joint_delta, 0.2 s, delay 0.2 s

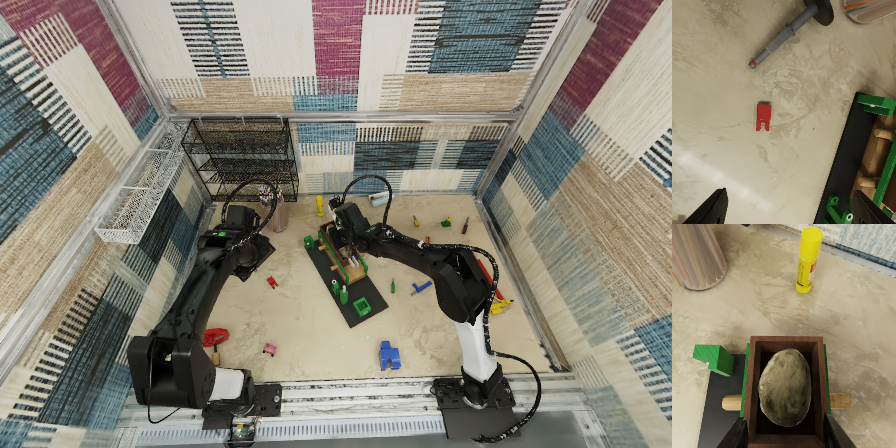R joints 40 121 95 -17 9 7, 467 42 128, 65 33 -68, 46 -89 1, 46. L joints -6 80 72 -58 0 -50, 324 274 187, 39 -4 -92, 64 -70 30, 75. Camera -111 61 889, 62 -2 -78, -3 -100 0

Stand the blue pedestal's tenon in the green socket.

R539451451452525580524 L500500500500500500499
